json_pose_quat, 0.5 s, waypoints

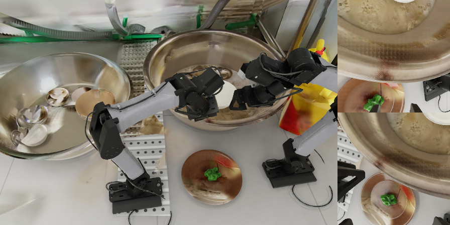R 105 -84 315, 37 33 -87, 23 -94 -26, 83. L 134 17 251, 29 -45 -84, -15 -89 42, 33. Camera -436 254 944, 65 -11 -75, -16 -99 0
{"right": {"position": [0.105, -0.084, 0.315], "rotation": [0.155, -0.963, -0.084, -0.205], "gripper": 0.083}, "left": {"position": [0.134, 0.017, 0.251], "rotation": [0.228, 0.959, -0.039, 0.163], "gripper": 0.033}}

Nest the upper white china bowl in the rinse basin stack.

{"right": {"position": [0.048, -0.052, 0.264], "rotation": [0.108, -0.973, -0.131, -0.155]}, "left": {"position": [0.215, -0.002, 0.236], "rotation": [0.242, 0.954, 0.108, 0.140], "gripper": 0.032}}
